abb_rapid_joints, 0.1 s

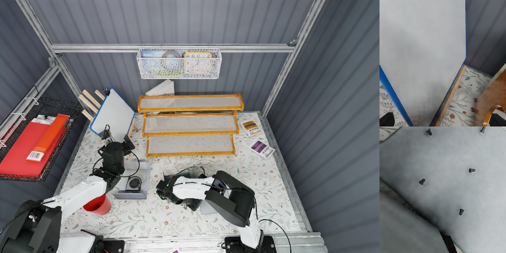R joints 61 114 68 -61 25 107, 196 -101 15, 24 -45 -86, -69 -70 17, 11. L joints -18 80 38 23 -34 -24, 407 269 190, 92 29 -28, 35 -91 21, 92. Camera -79 -46 880, 63 -3 -77, -3 -100 1
T_ROB_R: MoveAbsJ [61.0,114.5,67.8,-61.2,25.5,106.7], vmax, fine, tool0;
T_ROB_R: g_MoveTo 10.6;
T_ROB_L: MoveAbsJ [-18.1,80.3,37.7,22.8,-33.9,-24.0], vmax, fine, tool0;
T_ROB_L: g_MoveTo 92.4;

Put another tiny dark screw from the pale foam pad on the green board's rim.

T_ROB_R: MoveAbsJ [61.2,112.3,66.8,-61.3,24.6,106.3], vmax, fine, tool0;
